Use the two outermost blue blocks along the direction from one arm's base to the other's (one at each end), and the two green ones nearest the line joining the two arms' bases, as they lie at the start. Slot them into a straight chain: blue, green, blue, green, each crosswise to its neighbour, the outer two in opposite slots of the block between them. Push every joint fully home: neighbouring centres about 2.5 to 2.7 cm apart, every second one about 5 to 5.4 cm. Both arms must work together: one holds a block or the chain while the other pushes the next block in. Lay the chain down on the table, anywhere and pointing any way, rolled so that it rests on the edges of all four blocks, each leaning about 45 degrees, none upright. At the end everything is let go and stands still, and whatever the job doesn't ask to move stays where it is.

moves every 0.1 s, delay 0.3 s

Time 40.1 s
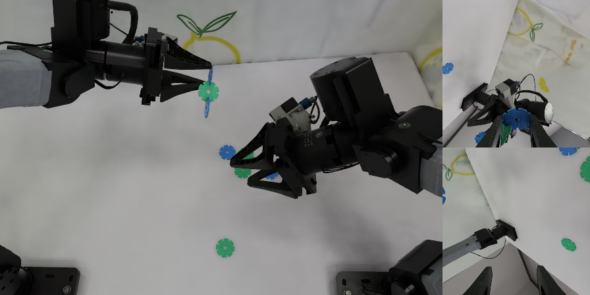C563 R508625309419559502556578473050 L496614345597524501521412543031

R496520499500510474500 L494517521499496513490
R496519499500511475500 L495518522499496513490
R495519498500511475500 L494518522498496513490
R495519497500511475500 L494519522497495513490
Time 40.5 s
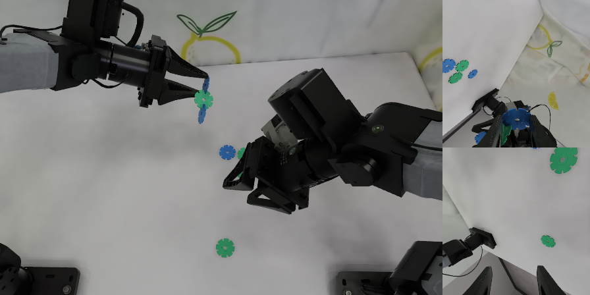C563 R507631304436577502573562473050 L494622348593538501532420551031

R495519497500511476500 L493520522496495513490
R494519497500511476500 L493520522496495514490
R494519495500510476500 L493521522495495514490
R493520495501509480500 L495515515498496511490
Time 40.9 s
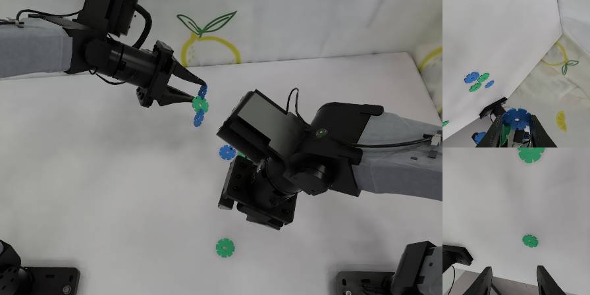C563 R506638299461592501588537469050 L491632351585553500543432560031

R493519495502509485500 L496509509499497508490
R494517496502508488500 L498504504500498505490
R495513498502507491500 L500500504500499503490
R495511499502506494500 L501498502
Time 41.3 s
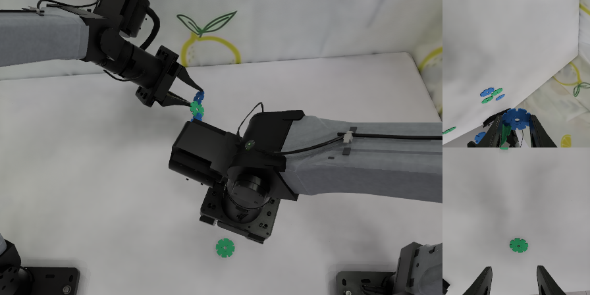C563 R505645295489599500593510464050 L488641354574567498550446568031

R496510499502505497500 L502496500
R496510499501504498500 L503495499
R498511499501503497500 L503495497
R498513498501503497500 L503495495
